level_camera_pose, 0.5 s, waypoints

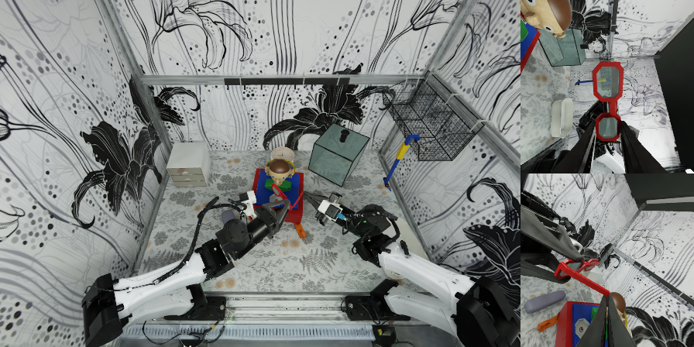R 134 573 385, -85 -21 48, 51 -58 64, 5. L 68 571 343, 76 -6 65, -3 -100 -6, 29. Camera 901, -1 77 63, 100 1 0
R533643346415479548551442564005 L517643336576494565497400494029

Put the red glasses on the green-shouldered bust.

R534645346424482563560441555000 L516645336561495579498400495015
